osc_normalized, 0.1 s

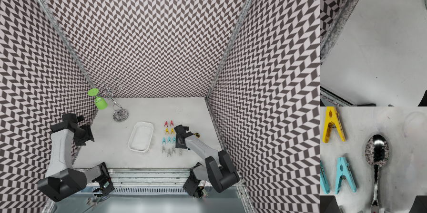R 196 -226 16, 32 -1 -95, -8 -100 -1, 33. L 174 389 176, 26 15 -95, 50 -87 0, 49. Camera -113 -88 881, 64 2 -77, 0 -100 -2

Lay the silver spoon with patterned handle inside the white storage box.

[0.000, 0.000, 0.000, 0.000, 0.000, 0.000, 0.11, 0.000, 0.000, 0.000, 0.000, 0.000, 0.000, -0.31]
